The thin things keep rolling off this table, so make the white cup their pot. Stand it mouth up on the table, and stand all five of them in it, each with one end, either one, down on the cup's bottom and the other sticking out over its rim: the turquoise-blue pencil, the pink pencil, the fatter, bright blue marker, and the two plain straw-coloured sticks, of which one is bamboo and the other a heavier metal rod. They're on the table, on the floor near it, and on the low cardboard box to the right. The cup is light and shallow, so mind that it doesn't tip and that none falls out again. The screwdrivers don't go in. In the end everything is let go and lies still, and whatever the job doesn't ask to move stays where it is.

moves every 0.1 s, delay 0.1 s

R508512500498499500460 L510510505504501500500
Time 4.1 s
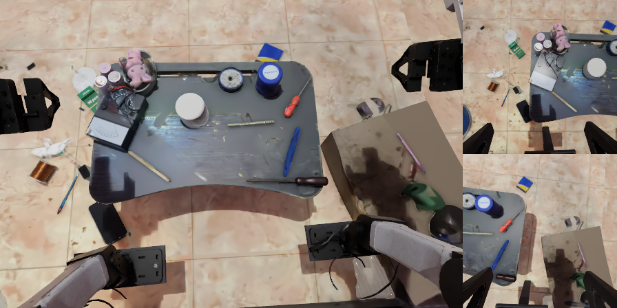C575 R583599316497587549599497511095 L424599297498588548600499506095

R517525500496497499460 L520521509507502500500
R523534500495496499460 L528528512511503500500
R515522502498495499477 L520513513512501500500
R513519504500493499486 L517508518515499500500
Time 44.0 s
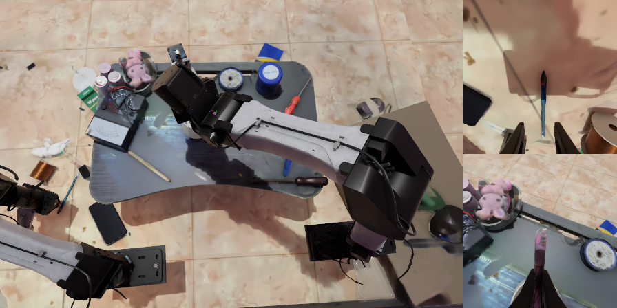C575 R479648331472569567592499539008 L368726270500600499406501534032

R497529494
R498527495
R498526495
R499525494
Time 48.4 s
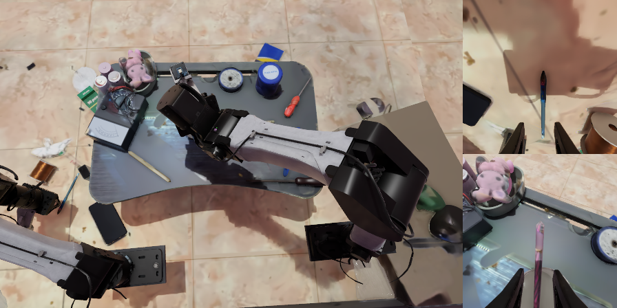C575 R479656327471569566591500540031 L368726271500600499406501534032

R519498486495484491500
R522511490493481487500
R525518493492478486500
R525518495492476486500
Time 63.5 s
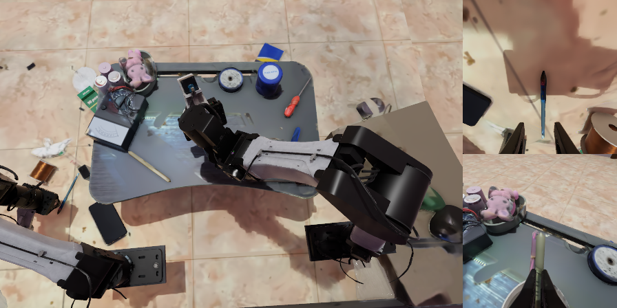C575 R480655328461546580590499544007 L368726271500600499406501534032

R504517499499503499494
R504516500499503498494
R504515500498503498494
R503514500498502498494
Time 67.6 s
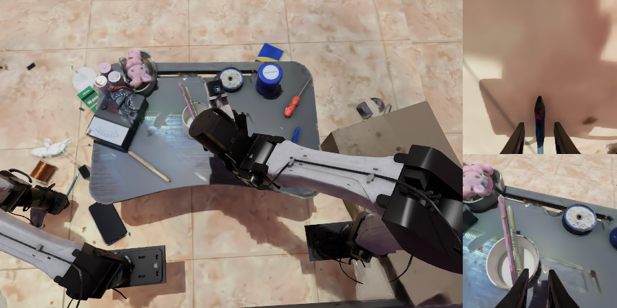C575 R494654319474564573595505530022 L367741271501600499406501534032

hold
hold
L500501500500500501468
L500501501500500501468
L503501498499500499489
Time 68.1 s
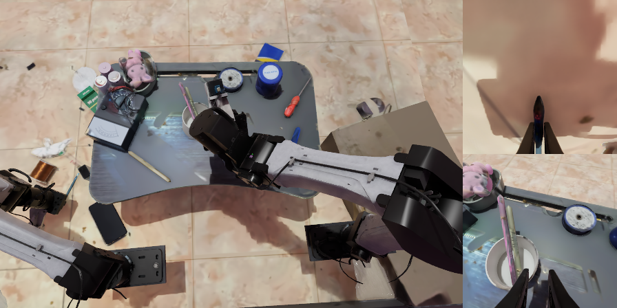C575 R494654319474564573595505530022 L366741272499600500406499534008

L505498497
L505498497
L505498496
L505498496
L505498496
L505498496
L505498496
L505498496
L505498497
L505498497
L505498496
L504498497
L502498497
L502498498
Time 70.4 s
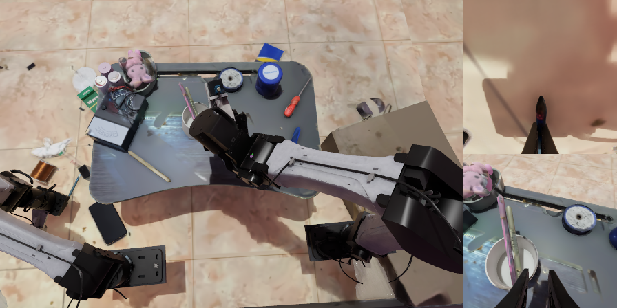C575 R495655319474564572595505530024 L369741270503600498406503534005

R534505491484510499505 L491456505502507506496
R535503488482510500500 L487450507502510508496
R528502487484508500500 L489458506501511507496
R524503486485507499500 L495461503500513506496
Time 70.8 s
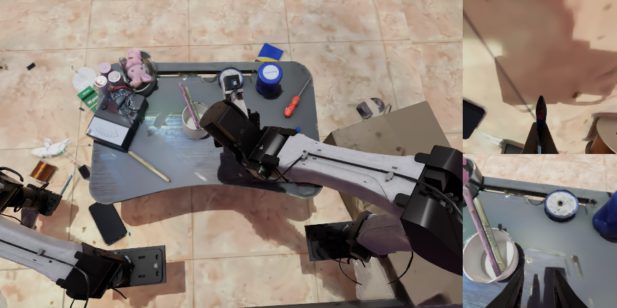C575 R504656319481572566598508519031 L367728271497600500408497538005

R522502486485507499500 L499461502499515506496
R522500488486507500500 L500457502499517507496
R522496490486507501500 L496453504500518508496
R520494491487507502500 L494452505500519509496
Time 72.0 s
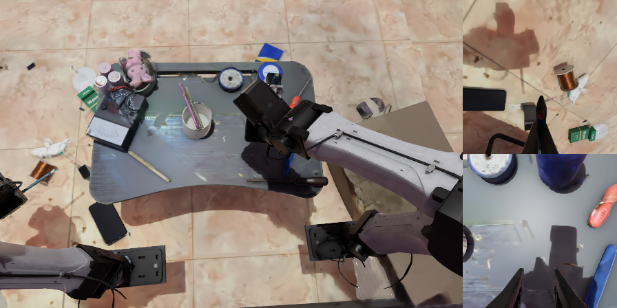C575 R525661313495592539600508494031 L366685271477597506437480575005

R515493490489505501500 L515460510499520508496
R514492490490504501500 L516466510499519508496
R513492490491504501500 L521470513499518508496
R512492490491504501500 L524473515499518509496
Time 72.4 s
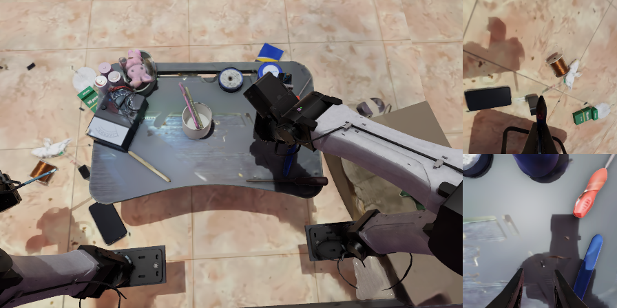C575 R529662312497595532599507488031 L371674273472596510451477584005

R512492491491504501500 L527475516499517509496
R511492492492504501500 L528474517500517509496
R511492491492504501500 L527475517501516509496
R511493491492503501500 L529475518501516509496
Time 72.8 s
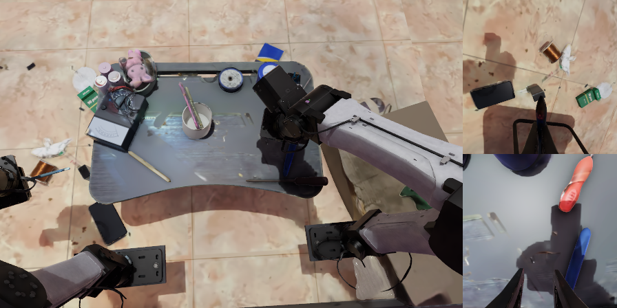C575 R534662311499597524598506482031 L382665277467593515471475592005

R507492492494502501500 L518483513501511507496
R506491493494502501500 L518483514500510508496
R506491493494502501500 L521482515500511508496
R509492493493502500500 L529477519501514509496
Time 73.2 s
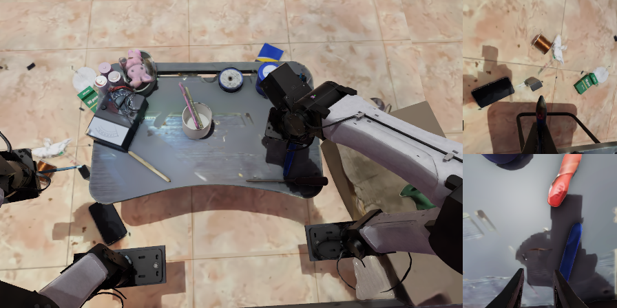C575 R537663310499598519598505479031 L391660281464591519486475596005

R510493492493502500500 L531473519502514510496
R509493491492502500500 L530474518502513510496
R508494491492502500500 L530475518502512509496
R508494492493501500500 L529474518502512509496
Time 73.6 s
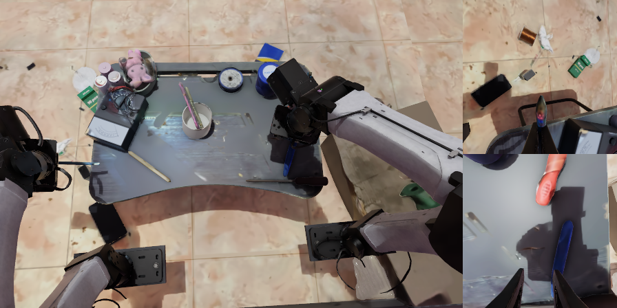C575 R540662310499599515597505474031 L403654286462589526507475597005

R508495491493501500500 L528470520503512509496
R508496491492501499500 L528467523504512510496
R505495492493500499500 L516473518505507508496
R504495492493500500500 L517474518505507507496
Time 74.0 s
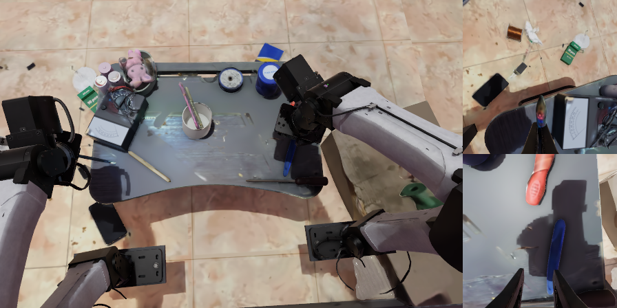C575 R542662309499599512596504471031 L414648291461587531525477594005

R504497492493500500500 L521473518505508507496
R506498491493500499500 L530468523505511508496
R506498491493500499500 L533467525506512509496
R506498491493500499500 L531469524505512509496
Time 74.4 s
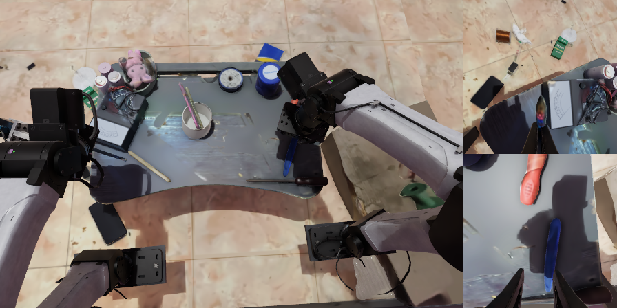C575 R544662309499600509595504469031 L423642295460584537538478590005

R506498491493500499500 L531472523503512509496
R505498492493500499500 L531473523503512509496
R504498492493499499500 L533473524504512508496
R504497492493499499500 L533475523504512508496
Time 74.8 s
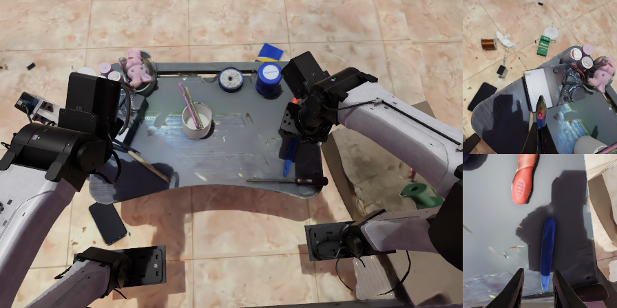C575 R545662308499600507595503468031 L433635300460581544553481583005

R504497492493499499500 L535481524504512508496
R504496492493500500500 L537486525503513509496
R503497492494500500500 L536489525503513508496
R502497492494499500500 L537493526504514508496
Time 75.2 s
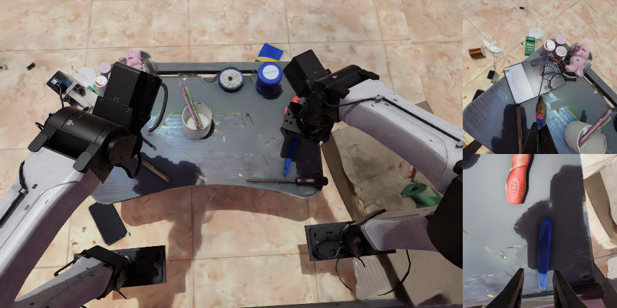C575 R547662308500600505594502467031 L447631305462578550568487573005

R502497492494499499500 L538497526505514508496
R502497492494499499500 L541500528505515507496
R502497492494499499500 L543501531506515507496
R502496492495499499500 L544501532507515506496
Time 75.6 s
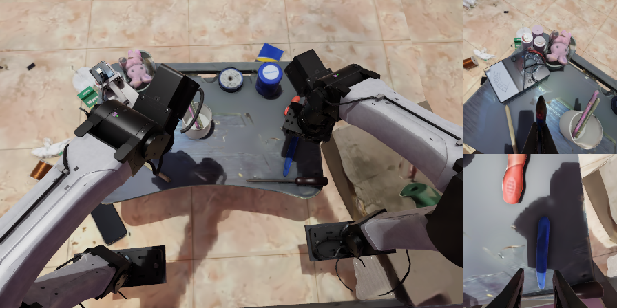C575 R547663308500600503594501466031 L458634309463576554579495561005

R502496493495499500500 L543500531507515505496
R501496493495499500500 L533497527507511503496
R501496493495499500500 L530495525507509502496
R501497493496499499500 L527495524507508502496
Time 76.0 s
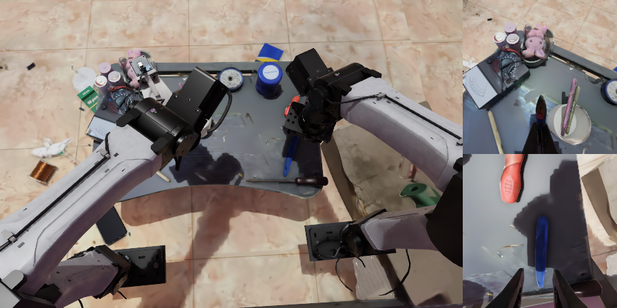C575 R547662308499600502594501466031 L468637314467574559587500549005

R501499494497499499500 L528496522507508502496
R501500496 L525497520506508502496
L522495519506506501496
L520494519506505500496
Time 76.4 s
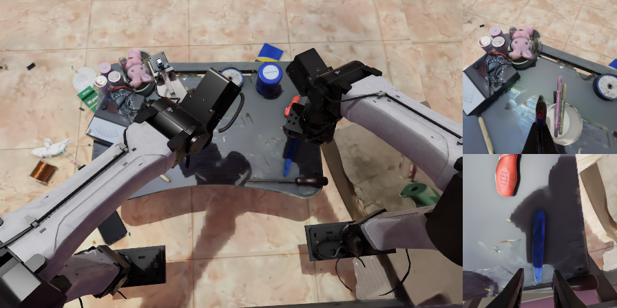C575 R548662306500600499594499467031 L473639317469572561590503543005

L519493518506505500496
L519494516506505500496
L519494516506504500496
L518494516506504499496
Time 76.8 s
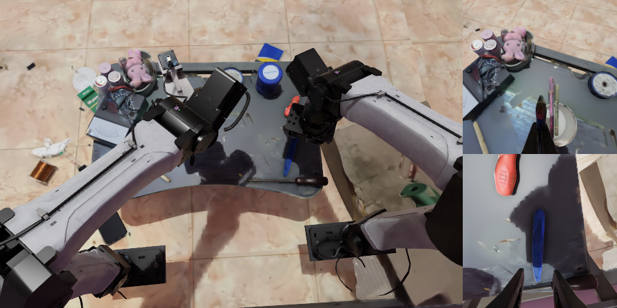C575 R548662306500600498594499467031 L476640319470572563592504539005

L516494515506503499496
L513493514505502499496
L511493513505501498496
L510493512505501498496
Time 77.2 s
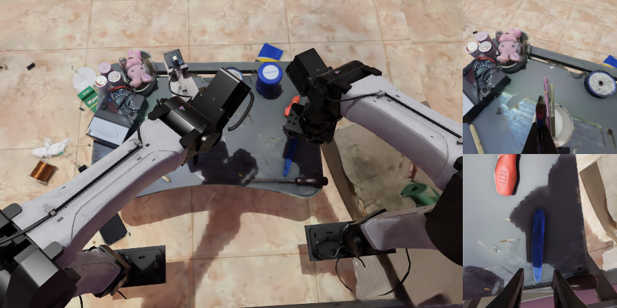C575 R548662306500600498594499467031 L478640320471571564593505537005

L510493511505501498496
L510493511505501498496
L508494510504501499496
L506496507503501499496
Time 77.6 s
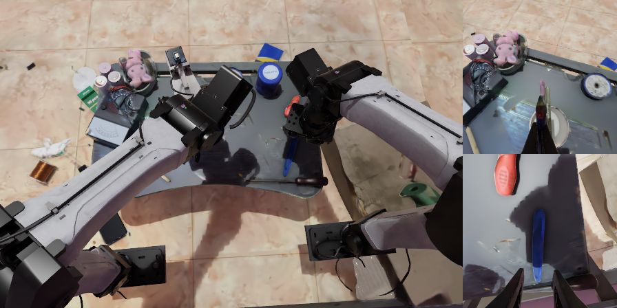C575 R548662306500600498594499467031 L479639321472570566593503536005

L503498503
hold
hold
hold
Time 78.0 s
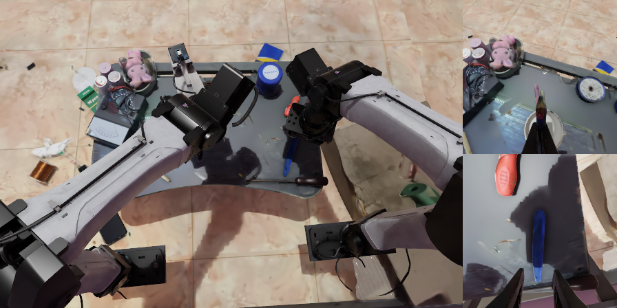C575 R548662306500600499594499467031 L481638323473569567593502536005

hold
L495503510
L491505520
L488506529
L487506533499499499496
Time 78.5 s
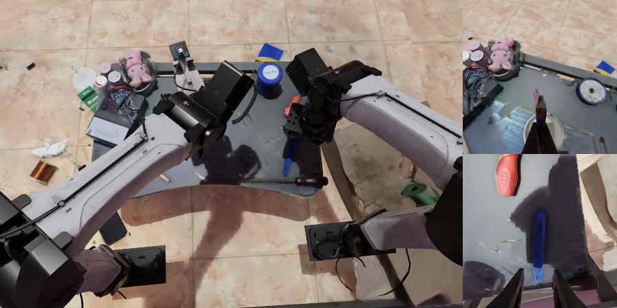C575 R548662306500600499594500467031 L480639325472568567593503536005

L492516520
L496525506500501497496
L497531495499502498496
L497527493499502498496
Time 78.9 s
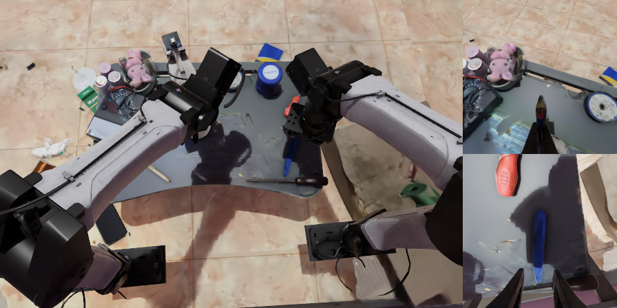C575 R548662306500600499594500467031 L476642332470568567593503538005

L501520496500501497496
L502516498501501496496
L502516497500501496496
L502517495499500497496
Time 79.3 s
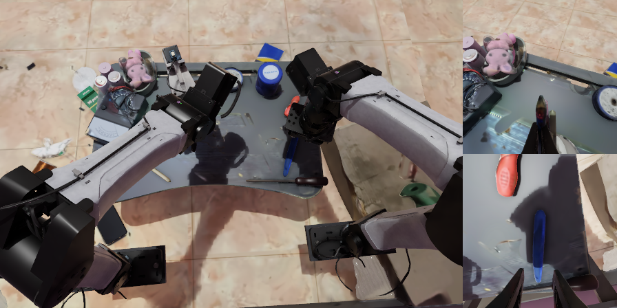C575 R548662306500600499594500467031 L475650330470568567593504537005

L502515496
L504514496
L505515494
L506515494
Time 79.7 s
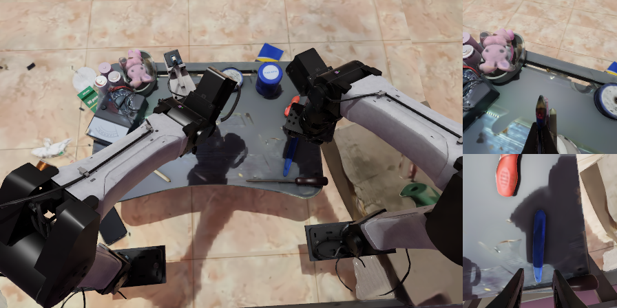C575 R548662306500600499594500467031 L475652329471568568593503537005

L505515493
L503513494
L500510495
L499508496
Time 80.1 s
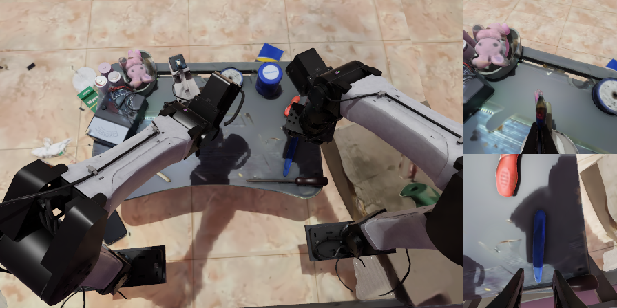C575 R548662306500600499594500467031 L477654329472568568593503536005

L498507496
L498507496
L498508496
L499506497
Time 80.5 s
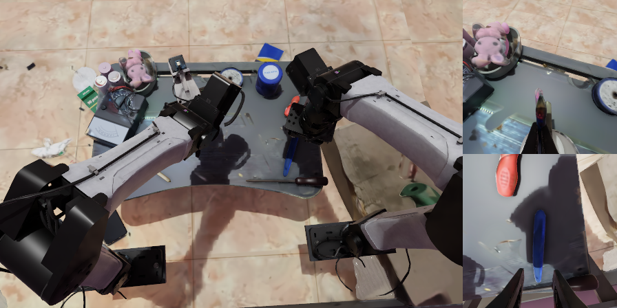C575 R548662306500600499594500467031 L477655328472568567593503536005

L500504498
L500503499
L500502499
hold
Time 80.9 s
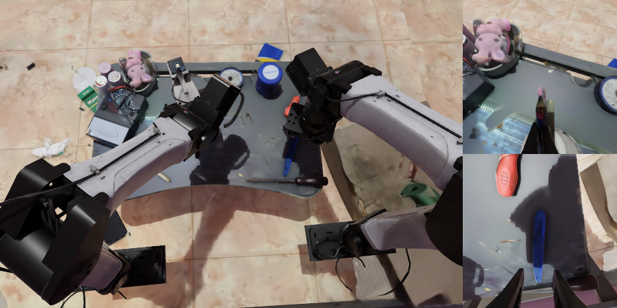C575 R548662306500600499594500467031 L477656328472569567593502537005

hold
hold
L501501500500501500519
L501500499500501500519
L500500499500501500514
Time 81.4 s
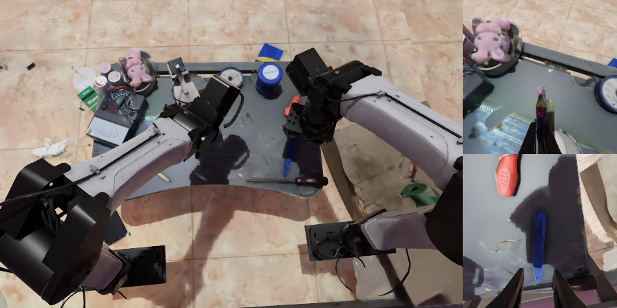C575 R548662306500600499594499467031 L477656328472569567593502537016

hold
L500497501
L500497501
L500497501
L500497501
L500497501
L500497501
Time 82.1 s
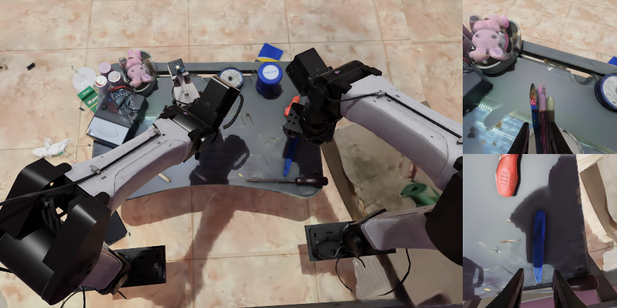C575 R548662306500600499594499467031 L477657327473569567593502536023

L500497501
L500497501
L500497501
L499498501
L500497501
R500514500500500500509 L499487493500498499500
R500528501500500500509 L498477486499497499500
R501528500499500500505 L499477487499497499500
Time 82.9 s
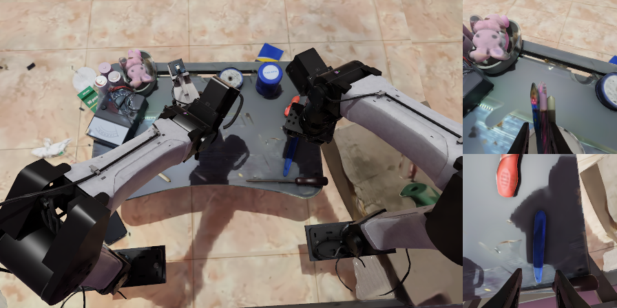C575 R548663307500600499594500467037 L477656326472570566593503536023

R502531498 L492476485498495497500
R500527500 L485483483495492496500
R501524499 L483489482494492497500
R501520499 L483492484493492496500
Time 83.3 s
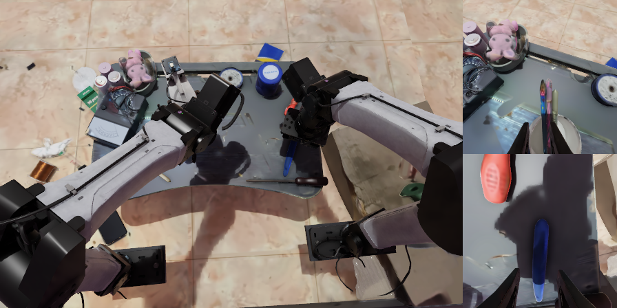C575 R547671307500600499594499467040 L475649323472571565592501539023

R501515498 L482497486493492495500
R501513498 L483499488493493495500
R502513496 L486499489494494495500
R503512495 L490498491495495495500
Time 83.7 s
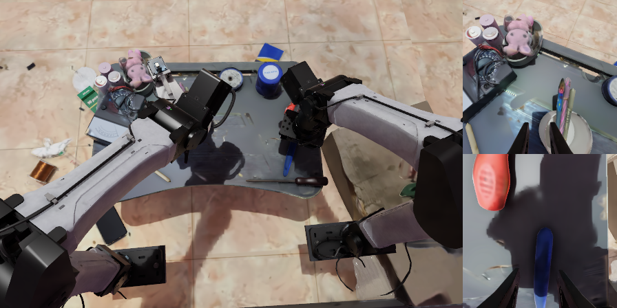C575 R547674308500600500594500467040 L471648320469574559589501545023

R503512494 L491498492496495495500
R503511494 L491497492496495495500
R504511493 L491497493497495496500
R504510493 L493497494497496496500
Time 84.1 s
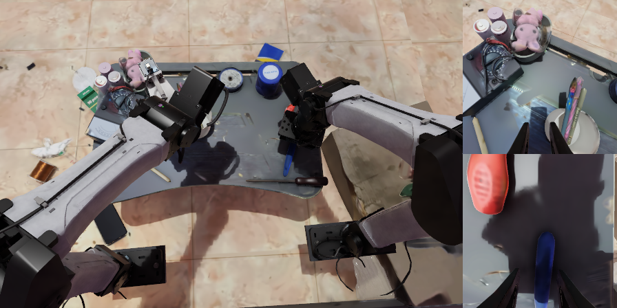C575 R547675308499600501594501467040 L468648318469578555587500549023

R504509493 L496497495498497497500
R504508494 L498497496498498497500
R504508493 L499497497499498497500
R504507493 L499497498499498497500
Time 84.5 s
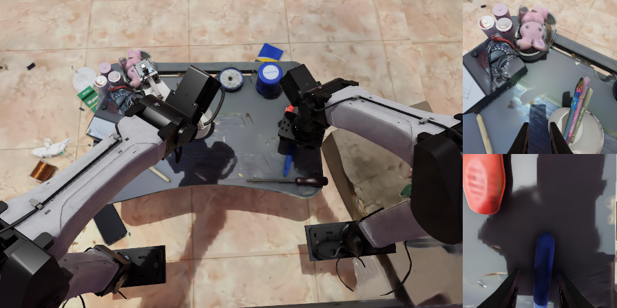C575 R547676308499600500594501467040 L466648317469579553586500550023

R504507493 L499497498499498498500
R503505494 L499497499
R503505495 L499499499
R503505494
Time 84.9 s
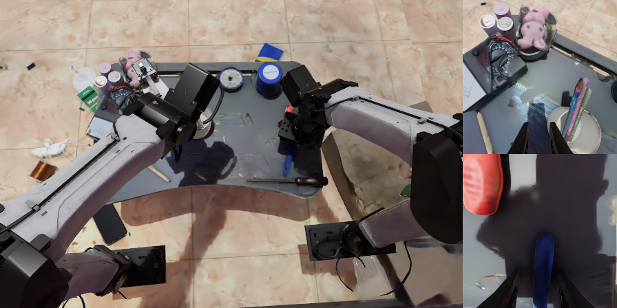C575 R547677308499600500594501467040 L466647317469579552586499552023

R503505495
R503505494
R503505494
R503505494
R503505494
R503505494
R503505494
R503504494498500499460
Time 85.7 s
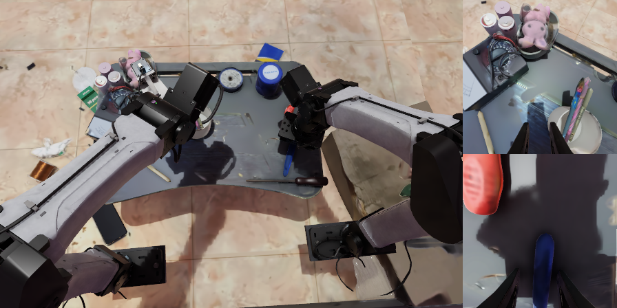C575 R547677308499600500594501467040 L466647317469580552585499552023

R503503494498500499460
R502503494498500499482
R502503495498499499485
R502503496498499499485
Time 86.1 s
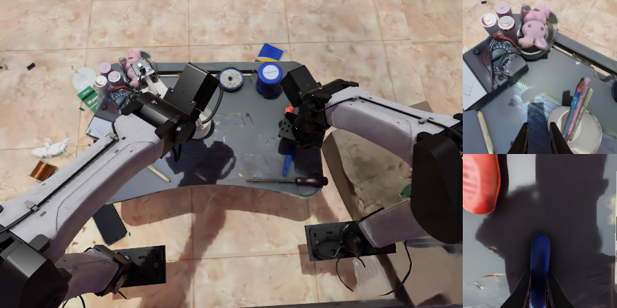C575 R547677308499600500594501467016 L466647317469580552585499552023

R502503496499500499485
R502503496
R502503496
R502503496
R502503496
R502503496
R502503496
R502503496
R502503496
R502503496
R497492497500498499490 L487499493497495497500
R493481498502497500490 L474498486492490493500
R482473501507494500490 L465497481489486491500
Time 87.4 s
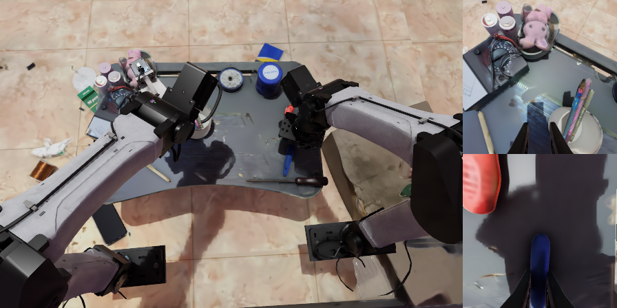C575 R547677307500600500595500467016 L464647316469581551584498554023

R472464505511491500490 L465497477487485490500
R460460512517488502490 L473498477488488491500
R457462516520488502490 L479498479489490491500
R466469514517492502490 L486498482491492492500
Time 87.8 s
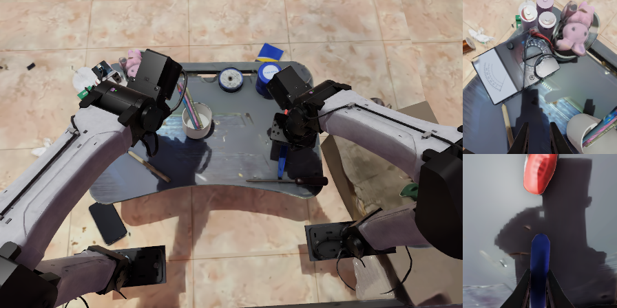C575 R541671307500600506597501477016 L453646312468587539575498566023

R465470517518492503490 L488497484492493493500
R461467520520491504490 L488497485492493493500
R461467520520492505490 L490497487493494494500
R457465521521490505490 L490496488494494494500
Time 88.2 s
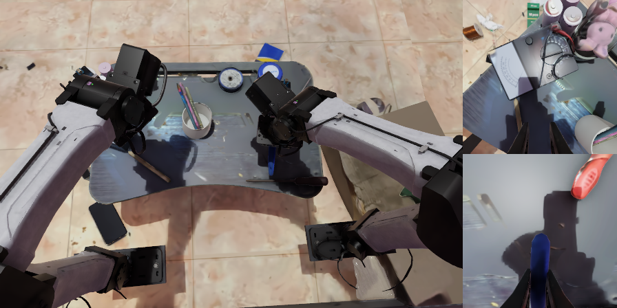C575 R530666308500598519600502491016 L447646308471591529568499573023

R456463522522490505490 L491496488494495494500
R459464520521491506490 L492496490495496495500
R456464520521489506490 L493495490495496495500
R455464520522489505490 L494496490495497496500
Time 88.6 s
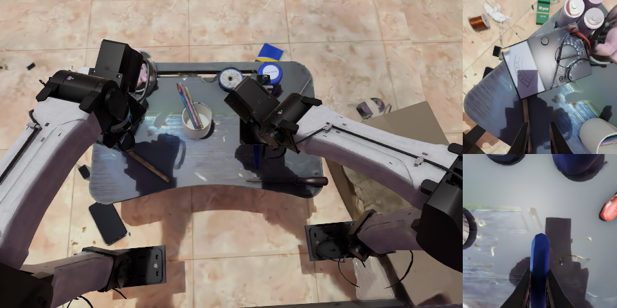C575 R520661311495594533600504503016 L442645306473594523563499578023

R458465519520489505490 L495496491496497496500
R454465520521489505490 L496496492496497496500
R454467520521488505490 L497496493496498496500
R457469518519489505490 L498495494497498497500
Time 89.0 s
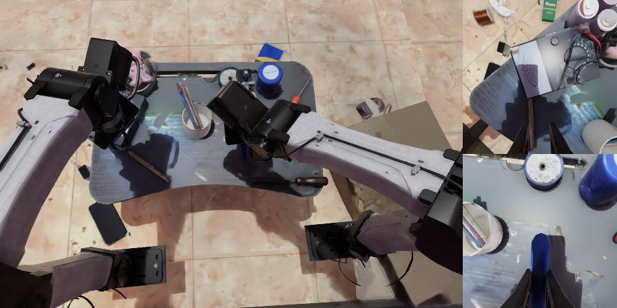C575 R510655314489588546599504515016 L440645305475595519560500580023

R454466517520488506490 L498497494497499497500
R454464518520489506490 L499498494497499498500
R454464517520489506490 L499497494497499498500
R464468514516492506490 L501497495498500498500
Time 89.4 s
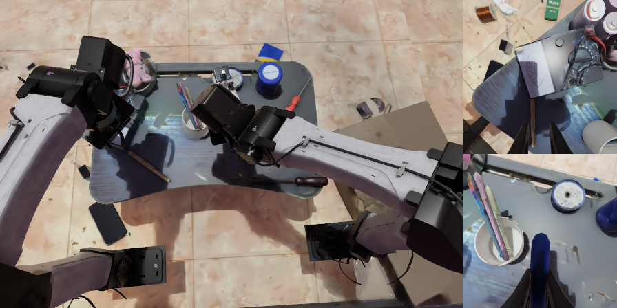C575 R500652316482581556596502528016 L439645304476595517558500582023

R468470513515494506490 L501497496
R470470511513494506490 L502497496
R469471510513494506490 L502497496
R471471509512495507490 L502497496
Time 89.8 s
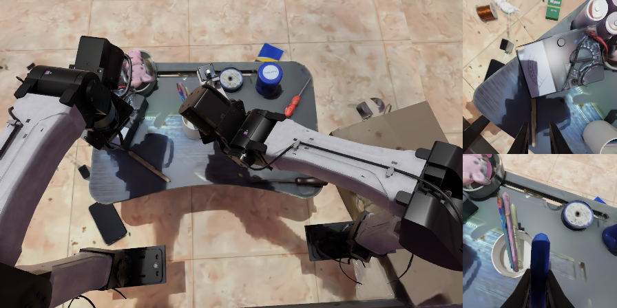C575 R494649318478576561594499535016 L438645304476596516557501582023

R473472509511496507490 L501497497
R475472508510496507490 L500498498
R475473507510496507490
R475473506509496507490
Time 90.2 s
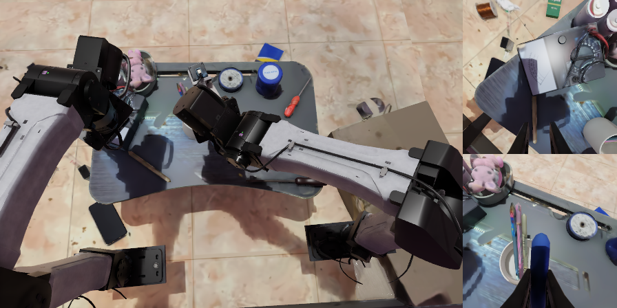C575 R490647320475572564592497539016 L439644303477596516558500582023

R475473506509496507490
R478475506508497507490
R481476505507498507490
R483477504506499507490
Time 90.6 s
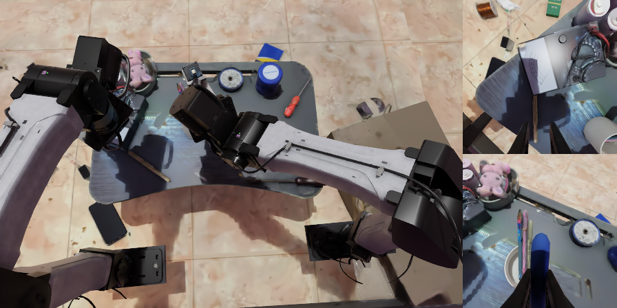C575 R488646320473570566591496542016 L439644303477596515558501582023

R484478504505500507490
R484478504505500507490
R484478503505500507490
R487481503505500506490
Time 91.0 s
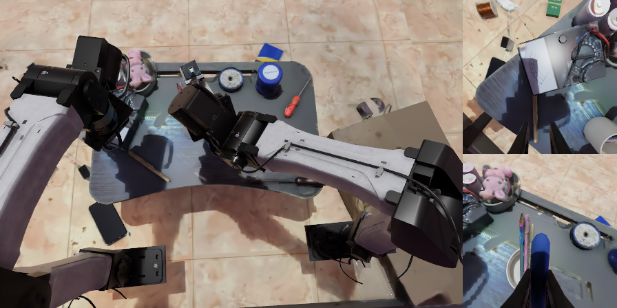C575 R486644321472569567591497542016 L439644303477596515558501582023

R492488502503500504490
R497494502
R499497501
R500498500
